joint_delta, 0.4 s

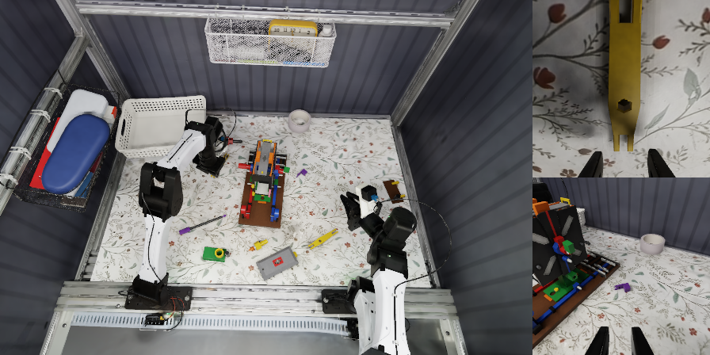R joints -18 37 22 -5 -45 -15, 270 -264 200, 85 47 -25, 49 -87 -1, 19. L joints -15 136 117 -72 -1 10, 441 183 29, -2 0 -100, -42 -91 1, 35. Camera -100 -15 981, 48 -1 -88, 2 -100 2

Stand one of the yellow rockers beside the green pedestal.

R500500500500500500499 L501508475539501501501
